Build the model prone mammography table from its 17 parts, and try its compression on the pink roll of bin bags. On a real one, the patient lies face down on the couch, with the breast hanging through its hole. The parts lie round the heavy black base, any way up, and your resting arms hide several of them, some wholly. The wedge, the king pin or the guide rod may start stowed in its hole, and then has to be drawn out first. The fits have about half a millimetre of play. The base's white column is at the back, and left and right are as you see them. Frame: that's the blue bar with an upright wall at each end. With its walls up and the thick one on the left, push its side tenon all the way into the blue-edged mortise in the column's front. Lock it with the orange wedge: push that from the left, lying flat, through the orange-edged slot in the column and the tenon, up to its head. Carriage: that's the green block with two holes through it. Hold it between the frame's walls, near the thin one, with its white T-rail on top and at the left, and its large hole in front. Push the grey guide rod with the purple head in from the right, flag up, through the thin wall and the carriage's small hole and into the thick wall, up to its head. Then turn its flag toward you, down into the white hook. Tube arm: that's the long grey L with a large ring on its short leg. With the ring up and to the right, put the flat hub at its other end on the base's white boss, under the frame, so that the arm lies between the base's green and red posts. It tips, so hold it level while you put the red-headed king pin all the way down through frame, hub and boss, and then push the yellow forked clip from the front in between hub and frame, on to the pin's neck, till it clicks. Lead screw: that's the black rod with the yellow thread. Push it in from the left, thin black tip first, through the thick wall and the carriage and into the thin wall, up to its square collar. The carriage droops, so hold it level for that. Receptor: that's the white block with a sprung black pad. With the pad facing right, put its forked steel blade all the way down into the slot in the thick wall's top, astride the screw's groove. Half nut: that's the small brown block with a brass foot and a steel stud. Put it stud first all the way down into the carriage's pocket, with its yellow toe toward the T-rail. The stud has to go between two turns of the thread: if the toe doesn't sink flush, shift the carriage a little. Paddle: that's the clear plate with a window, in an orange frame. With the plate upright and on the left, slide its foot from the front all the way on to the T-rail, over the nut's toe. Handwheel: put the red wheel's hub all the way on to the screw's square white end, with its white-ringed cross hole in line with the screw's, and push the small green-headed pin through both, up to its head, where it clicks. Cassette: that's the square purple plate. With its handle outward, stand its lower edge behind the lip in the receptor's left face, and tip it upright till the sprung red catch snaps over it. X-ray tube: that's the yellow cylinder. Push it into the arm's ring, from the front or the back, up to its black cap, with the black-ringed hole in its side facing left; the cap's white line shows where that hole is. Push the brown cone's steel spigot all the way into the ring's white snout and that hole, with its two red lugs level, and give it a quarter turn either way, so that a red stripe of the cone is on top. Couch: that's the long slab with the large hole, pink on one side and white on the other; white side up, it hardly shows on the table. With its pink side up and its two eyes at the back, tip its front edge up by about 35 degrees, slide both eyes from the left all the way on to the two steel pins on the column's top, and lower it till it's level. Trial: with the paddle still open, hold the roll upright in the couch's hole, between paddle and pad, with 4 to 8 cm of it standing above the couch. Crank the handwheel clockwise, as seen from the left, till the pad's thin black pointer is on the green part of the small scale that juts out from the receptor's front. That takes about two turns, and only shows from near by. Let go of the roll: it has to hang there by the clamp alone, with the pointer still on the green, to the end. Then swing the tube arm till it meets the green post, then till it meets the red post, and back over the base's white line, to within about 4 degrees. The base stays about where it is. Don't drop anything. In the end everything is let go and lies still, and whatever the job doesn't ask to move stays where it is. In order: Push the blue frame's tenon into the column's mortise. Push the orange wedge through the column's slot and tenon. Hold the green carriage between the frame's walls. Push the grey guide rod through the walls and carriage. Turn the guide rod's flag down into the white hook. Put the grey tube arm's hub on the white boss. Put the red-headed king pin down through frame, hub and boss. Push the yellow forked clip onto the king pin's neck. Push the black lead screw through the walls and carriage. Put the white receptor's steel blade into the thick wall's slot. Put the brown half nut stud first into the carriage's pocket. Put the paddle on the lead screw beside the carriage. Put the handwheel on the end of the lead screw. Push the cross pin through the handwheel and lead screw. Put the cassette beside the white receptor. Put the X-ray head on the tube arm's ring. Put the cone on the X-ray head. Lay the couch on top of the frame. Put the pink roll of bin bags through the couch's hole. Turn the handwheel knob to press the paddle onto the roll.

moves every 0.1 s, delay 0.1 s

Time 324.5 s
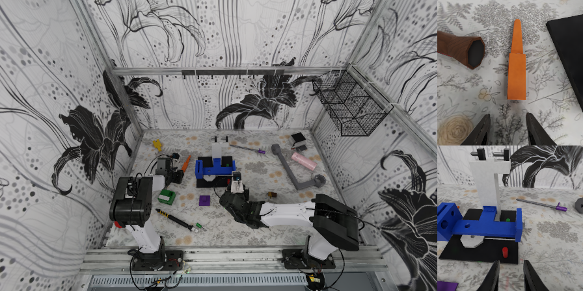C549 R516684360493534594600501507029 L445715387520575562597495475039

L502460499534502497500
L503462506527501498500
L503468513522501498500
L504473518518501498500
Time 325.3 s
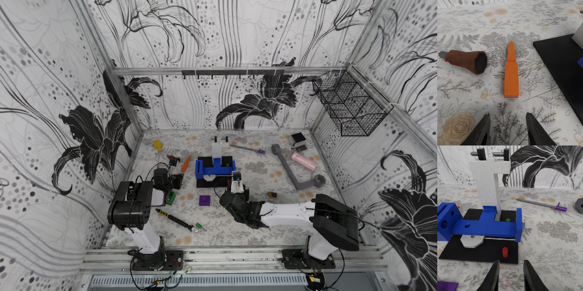C549 R516684360493534594600501507029 L445712386523556580596499472039

L506490512509500499500
L504489511509500500500
L503485510509500500500
L502483510509499500500
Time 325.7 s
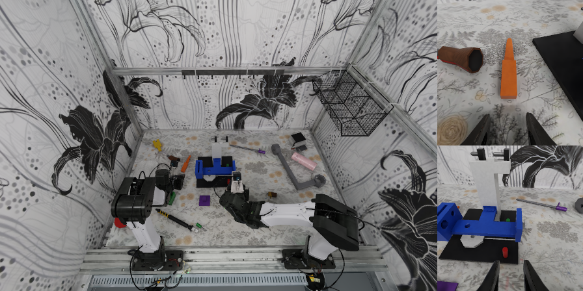C549 R516684360493534594600501507029 L446715387524555580596499472039

L502483509508499500500
L501484508508499500500
L501485507507499500500
L500487506506499500500
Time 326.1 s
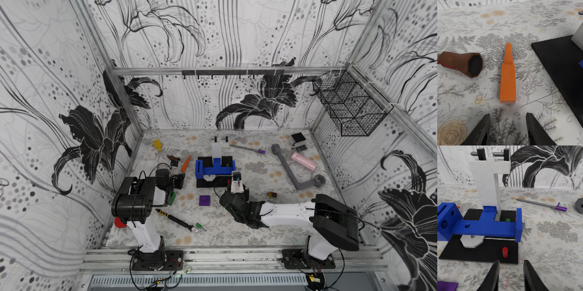C549 R516684360493534594600501507029 L447713388525553581596499472039

L500491504504500500500
L500493502503500500500
L500496501
L500497500
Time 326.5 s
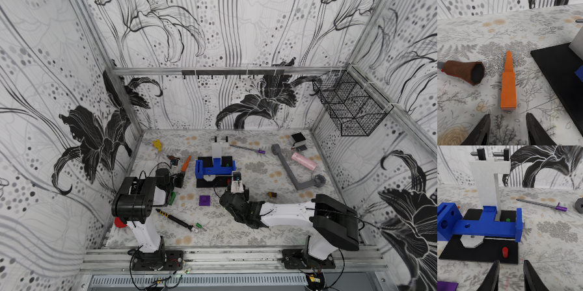C549 R516684360493534594600501507029 L447711389525550583596500472039

hold
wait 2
L502504506
L504508513
L505510516
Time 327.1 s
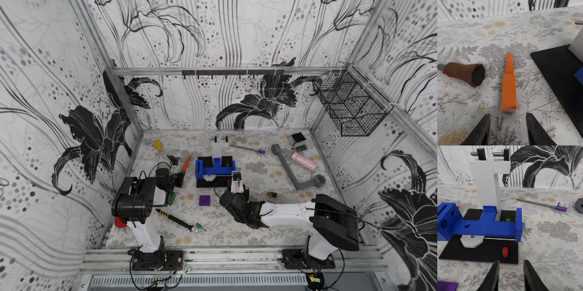C549 R516684360493534594600501507029 L447710390525549584596500472039

L504513516
L503514512
L503512511
L503511510
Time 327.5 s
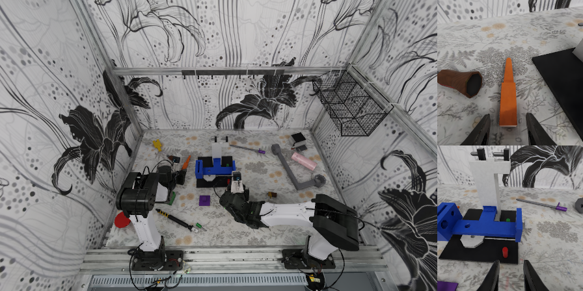C549 R516684360493534594600501507029 L449712394525548584596501471039

L502511509
L502512509
L502513509
L502513507
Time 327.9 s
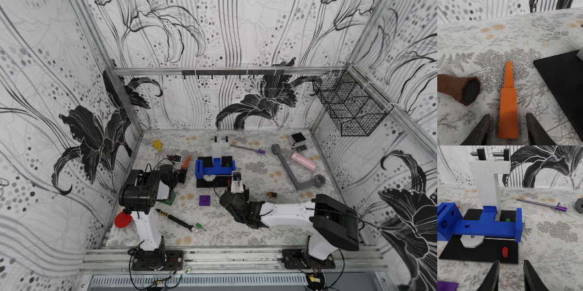C549 R516684360493534594600501507029 L450713397525548584596501471039

L501511505
L500509502
L500508501499500500460
L500509501498500500460
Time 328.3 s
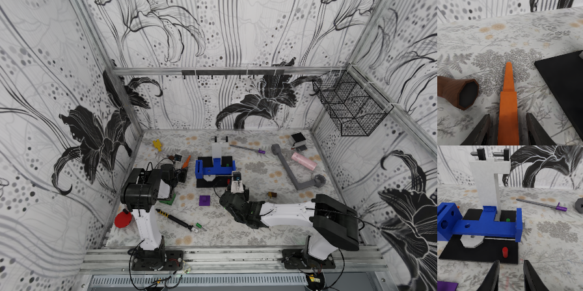C549 R516684360493534594600501507029 L450714398525548584596501471039

L500509501498500500479
L500509500498500500479
L500509498497500500479
L500509497497500500490
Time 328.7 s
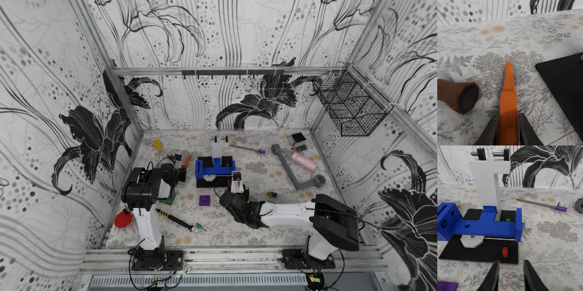C549 R516684360493534594600501507029 L450714400525546585596501472021

L500509496497500501490
L500509496497500501490
L500508496496500501490
L500508496496500500490
